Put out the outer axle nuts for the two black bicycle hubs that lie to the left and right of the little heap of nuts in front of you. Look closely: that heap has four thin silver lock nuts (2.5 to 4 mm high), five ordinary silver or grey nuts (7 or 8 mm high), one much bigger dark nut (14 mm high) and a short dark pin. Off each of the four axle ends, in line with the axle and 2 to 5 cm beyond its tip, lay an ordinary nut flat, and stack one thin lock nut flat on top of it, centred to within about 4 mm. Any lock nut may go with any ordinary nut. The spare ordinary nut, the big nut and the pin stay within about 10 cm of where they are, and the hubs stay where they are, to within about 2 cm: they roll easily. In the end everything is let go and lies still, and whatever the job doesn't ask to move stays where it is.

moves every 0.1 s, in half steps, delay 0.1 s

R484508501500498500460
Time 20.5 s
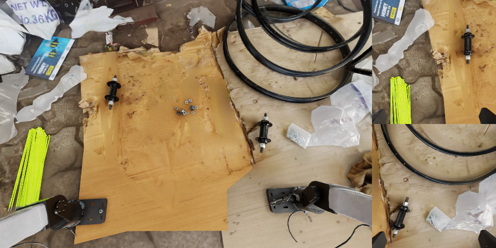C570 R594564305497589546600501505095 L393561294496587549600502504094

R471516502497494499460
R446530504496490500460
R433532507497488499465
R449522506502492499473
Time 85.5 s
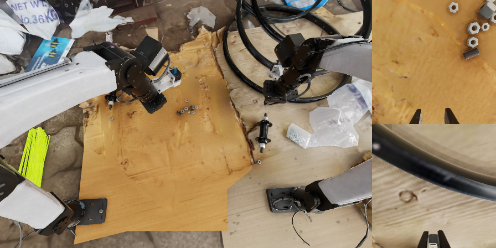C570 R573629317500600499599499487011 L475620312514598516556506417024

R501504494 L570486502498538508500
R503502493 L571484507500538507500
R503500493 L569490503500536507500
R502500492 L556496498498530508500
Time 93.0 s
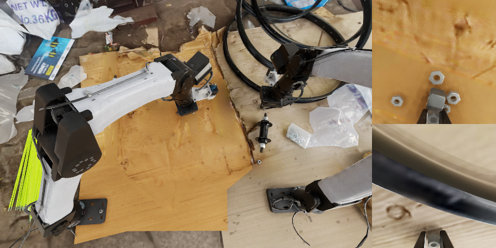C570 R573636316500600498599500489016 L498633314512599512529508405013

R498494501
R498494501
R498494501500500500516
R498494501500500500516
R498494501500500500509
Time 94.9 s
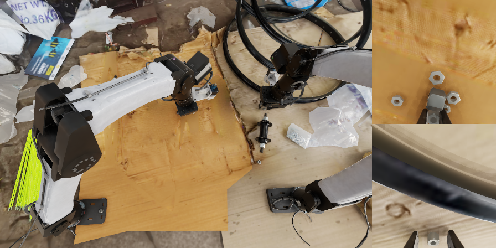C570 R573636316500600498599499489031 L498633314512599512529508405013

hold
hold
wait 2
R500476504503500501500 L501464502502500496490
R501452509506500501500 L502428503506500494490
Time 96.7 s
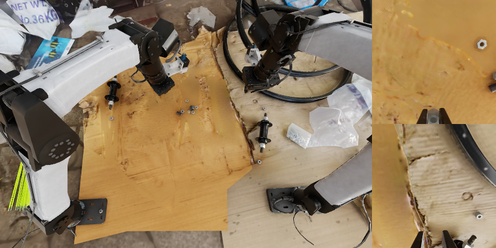C570 R548617323498600504600501508020 L474622328508599512560505420013

R414510510508488497500 L441462545508464490490
R416510509508488497500 L443462544508464490490
R416510509509486499500 L438462544508464490490
R416508506511486498500 L435464547510464489490
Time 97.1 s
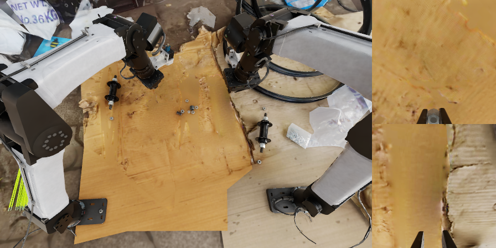C570 R534618323497600507598502517020 L464623334507599514574504433013

R419506507511486498500 L436464545509466492490
R414504507511488498500 L436464545509466492490
R414506507509488499500 L438464547509466492490
R419506507509488499500 L440464548511466491490
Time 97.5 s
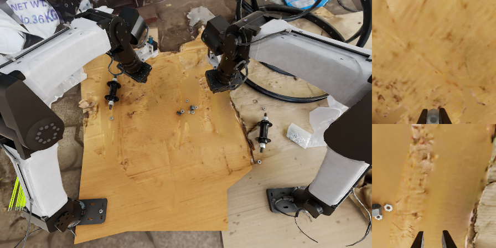C570 R519618324495599511596502527020 L453622340507599516585503447013

R419508504508488497500 L435468554511466491490
R419508504508488497500 L430476554509464492490
R421508503508490497500 L433478555508466495490
R435520502505492497500 L430484554507466496490
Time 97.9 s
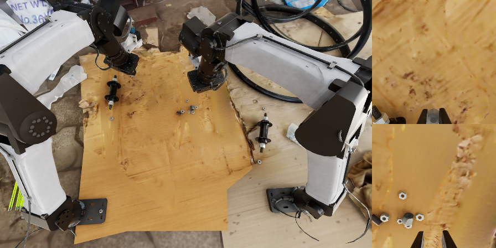C570 R505619324493599514594502535020 L442620348506598521593502463013

R449532502504494495500 L428488551504466495490
R459540503504496495500 L426490547504466495490
R474532505 L445488533502476496490
R483530504 L454498525501480497490
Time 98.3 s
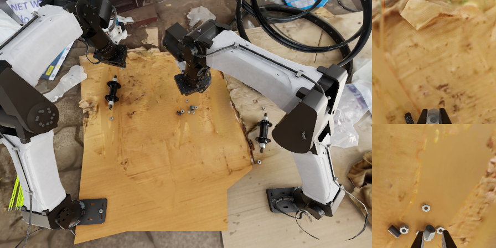C570 R498623324493599513592501539020 L431621356505597524598500479013

R489526505 L464504521502486499490
R490528506 L465510523502488499490
R492534505 L464510521502488499490
R492532503 L471508521504490500490
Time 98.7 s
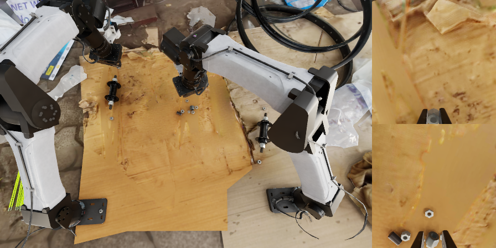C570 R497625324493599514592501539020 L427624358504597522599500485013

R492528503 L480504517506494498490
R492526503 L490502514507498500490
R496526500 L492508510
R497528499 L491508508
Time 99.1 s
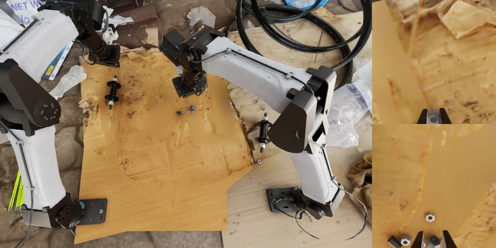C570 R497626325492599515592501539020 L425627359503597522599500487013

R497526499 L490498511506498498490
R496522500 L490498511506498498490
R496520500 L492498510
R496520500 L491494508
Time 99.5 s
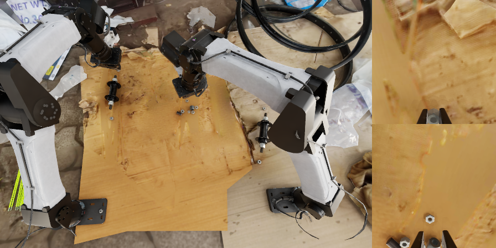C570 R497627325493599515592501539020 L425630359503597523599500487013

R496522500 L493490507
R497520499 L493486507
R499516498 L493486507
R500514500 L493484507
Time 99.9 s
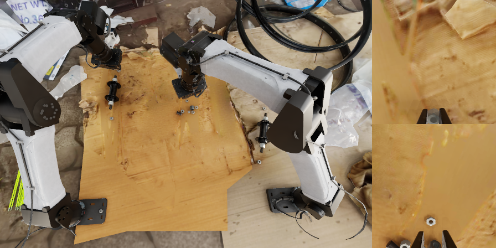C570 R496628325493599515592501539020 L425630359503597523599500487013

R499512498 L493484507
R499512498 L493484507
R500512500 L493484507
R499512498 L493484507
R497510499 L493484507
R500510500 L494484506
R500510500 L496486505
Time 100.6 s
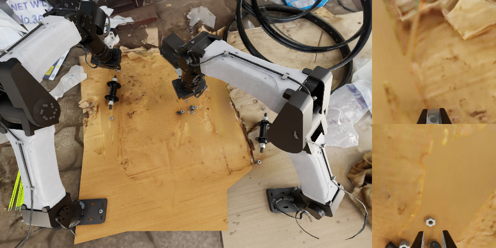C570 R496628325493599515592500538020 L424630359503597523599500488013

R498510501 L499486506
R500510500 L499486506
R498510501 L499486506
R497510499 L499486506
R499510498 L499486506
R498510501 L499486506
R498510501 L500486504
R497510499 L500486504
R500510500 L500486504
R499510498 L500486504
R497510499 L500486504
R498510501 L500486504
R498510501 L500486504
R496512498 L502496503
R494514494 L502504503
R495518496 L502508503
R497522495 L502514499
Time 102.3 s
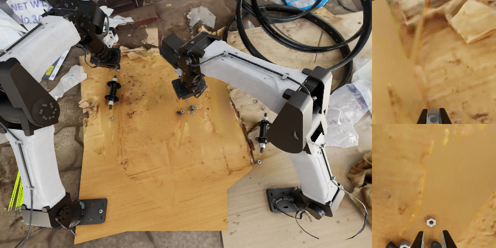C570 R496628324493599515592500539020 L424631360503597525599500488013

R499524498 L501514497
R498526501 L501514497
R497524502 L501514494
R497526502 L501512494
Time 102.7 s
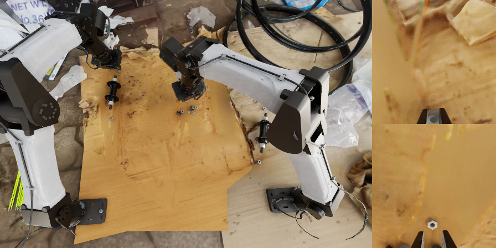C570 R496631324494599515592500539020 L424632361503597525599500488013

R498526501 L501512494
R498524501 L501508497
R497520502 L501508497
R498520501 L501512494
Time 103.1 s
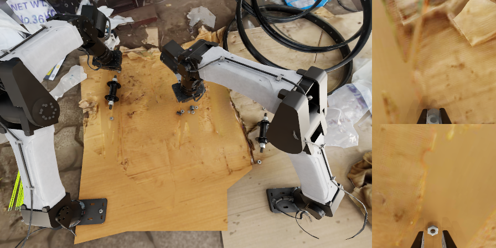C570 R496633324494599515592500539020 L424633361504597526599500488013

R498516501 L500514493
R500514500 L499514491
R500512500 L502512492
R500512500 L500512493
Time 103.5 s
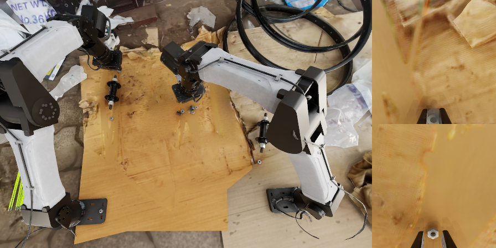C570 R496634324493599515592500539020 L424633361504596526599500488013

R500512500 L499514491
R500512500 L499512491
R500512500 L500514493
R500512500 L500512493
R500512500 L499512491
R500512500 L500512493
R499510498 L500512493
R501510497 L500512493
R499504498 L499512491
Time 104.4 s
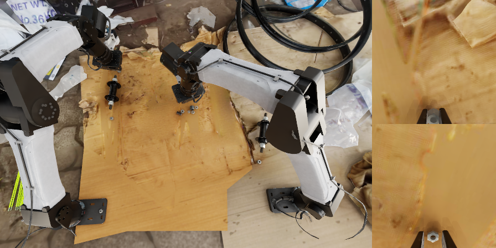C570 R496635324494599516592499538020 L424633361504596526599500488013

L499512491
L500512493
L500512493
L499512491
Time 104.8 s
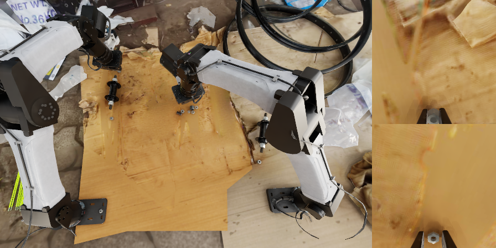C570 R496635324494599516592499538020 L424633361504596526599500488013

L499512491
L500512493
L500512493
L500512493
L500512493
L500512493
L499512491
L500512493
L500512493
L500512493
L500512493
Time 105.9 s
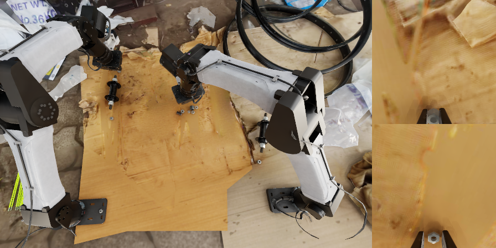C570 R496635324494599516592499538020 L424633361504596527599500488013

R501504502 L500506493
R500508500 L500500493
R500508500 L500500493
R503512498 L500500493496500500514
R505518497 L500500493497500502505
R507516496 L500500493497500502521
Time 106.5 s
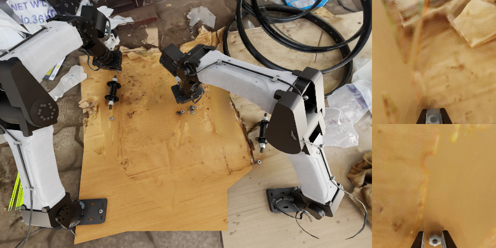C570 R495635324493598517592500538020 L424633361504596526599500488021

R507516496 L501500494498500501514
R507516496 L501500494497502499509
R507516496 L502498496
R507516496 L502494499
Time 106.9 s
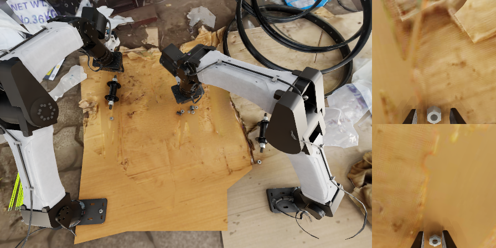C570 R495635324493598517592500538020 L424634360504597525599500488035

R507516496 L502494499
R507516496 L500494500
R507516496 L500494500
R507516496 L500494500
R507516496 L500494500
R507516496 L500494500
R507516496 L500494500
R507516496 L500494500
R507516496 L502494503
R507516496 L500492504
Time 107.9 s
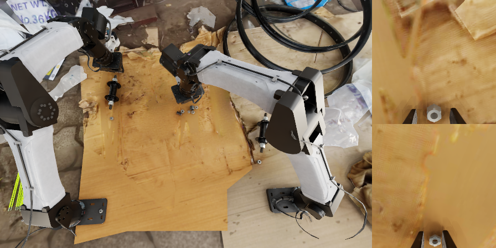C570 R495635324493598517592500538020 L424634359503597524599500488035

R507516496 L500492504
R507516496 L500492504
R507516496 L502492506
R507516496 L502492506
R507516496 L502492506
R507516496 L502492506
R507516496 L502492506
R507516496 L502492506
R507516496 L502494506
R507516496 L500496504
R507516496
R507516496
